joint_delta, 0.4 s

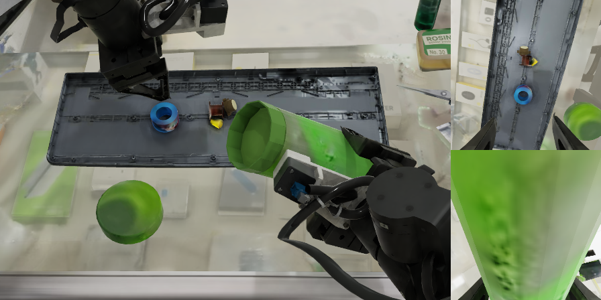R joints 50 84 16 46 26 -39, 280 -86 90, 86 38 -33, 49 -50 71, 72. L joints -22 116 103 -65 12 56, 395 117 120, 12 -25 -96, -98 -19 -7, 58. Camera -110 -21 694, 56 7 -82, 3 -100 -7

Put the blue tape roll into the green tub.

R500500500500500500489 L525514454537521537501
